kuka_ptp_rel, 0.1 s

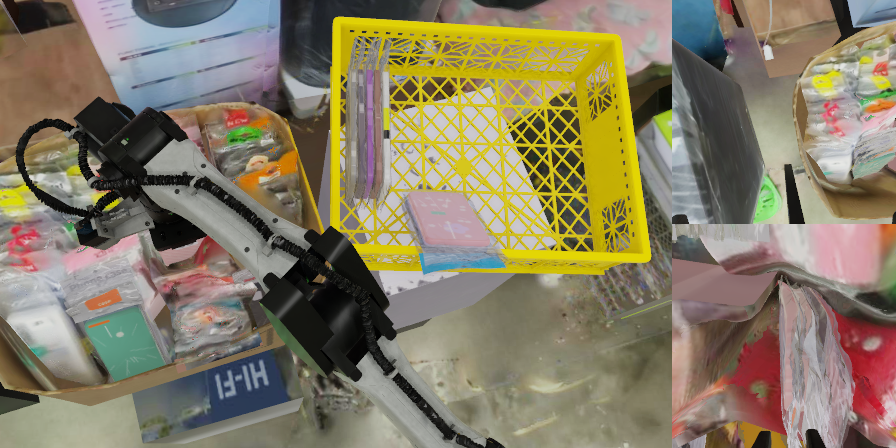R joints 47 148 135 -78 0 -62, 338 47 13, -1 -2 -100, 95 31 -1, 17. L joints 14 78 97 -84 7 11, 278 355 290, 44 -3 -90, 1 -100 3, 94. Camera 57 -84 911, 30 -8 -95, -4 -100 7

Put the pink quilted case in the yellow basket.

R: PTP_REL {A1 0.01, A2 -0.04, A3 -0.67, A4 0.66, A5 0.00, A6 0.01}
R: GRIP(18.1)
